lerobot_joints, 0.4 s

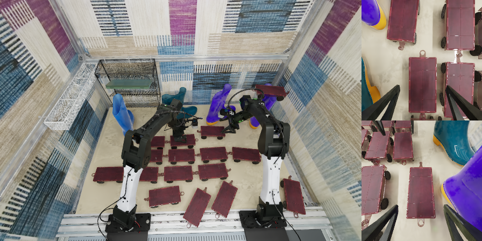R joints -1 134 118 -69 -45 -86, 474 -195 98, 6 70 -71, 100 -7 1, 86. L joints -26 129 116 -63 22 59, 417 36 96, 2 -44 -90, -100 -5 0, 87. Camera -114 57 879, 63 0 -78, -2 -100 -2
{"right_j1.pos": -1.2, "right_j2.pos": 134.3, "right_j3.pos": 117.6, "right_j4.pos": -69.0, "right_j5.pos": -45.1, "right_j6.pos": -85.9, "right_grip.pos": 93, "left_j1.pos": -25.9, "left_j2.pos": 129.5, "left_j3.pos": 115.8, "left_j4.pos": -63.0, "left_j5.pos": 22.2, "left_j6.pos": 59.2, "left_grip.pos": 94}

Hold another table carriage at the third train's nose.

{"right_j1.pos": -1.1, "right_j2.pos": 134.9, "right_j3.pos": 112.6, "right_j4.pos": -63.5, "right_j5.pos": -45.0, "right_j6.pos": -85.9, "right_grip.pos": 93, "left_j1.pos": -25.7, "left_j2.pos": 129.2, "left_j3.pos": 110.9, "left_j4.pos": -58.6, "left_j5.pos": 22.3, "left_j6.pos": 59.5, "left_grip.pos": 93}
